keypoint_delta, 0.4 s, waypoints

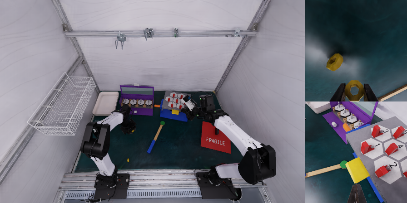R 197 659 496, -61 58 54, 66 0 75, 0. L -151 840 442, 25 97 8, 73 -24 63, 22. Camera 887, 0 75 66, 100 0 0

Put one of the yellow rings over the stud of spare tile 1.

R500500500503500504497500497 L511484532485482562482487587
